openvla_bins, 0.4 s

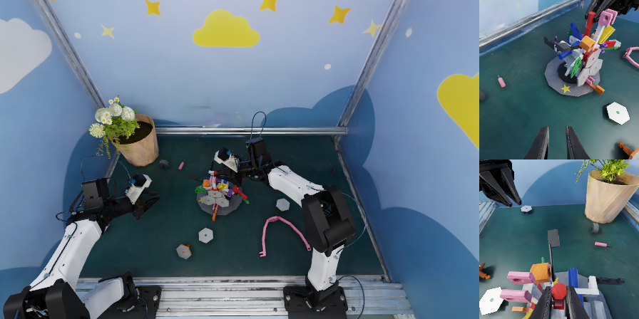R -81 52 841, -91 15 37, 12 -77 62, 12. L -296 129 799, 65 -16 74, 67 57 -47, 19. Camera 889, 0 -63 -77

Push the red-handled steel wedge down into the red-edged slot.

128 134 136 128 128 128 0 128 128 128 128 128 128 50
